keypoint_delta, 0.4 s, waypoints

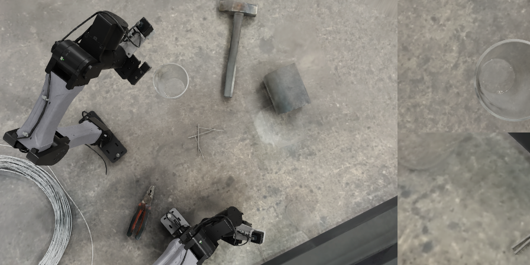R 162 1031 -259, 74 66 -13, -18 0 -98, 6. L -170 822 250, 34 89 30, 65 0 -76, 92. Camera 1134, 0 100 5, 100 0 0

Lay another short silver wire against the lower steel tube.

R457490525474506588498506599 L500500500
